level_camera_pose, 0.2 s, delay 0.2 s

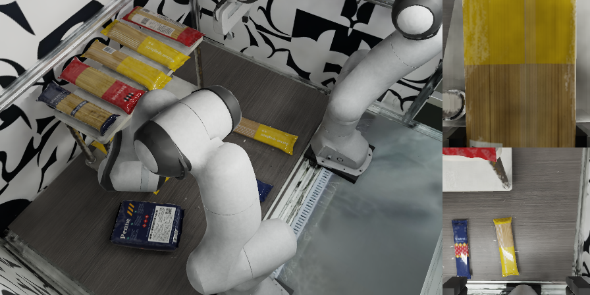R 38 757 920, 12 99 -8, 53 1 85, 77. L -290 1090 606, -28 95 16, 54 2 84, 70. Camera 1177, -2 84 54, 100 2 0
R509689480512599492553501585077 L428772401472595516554502584070

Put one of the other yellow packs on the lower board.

L426774403472594517553500585068
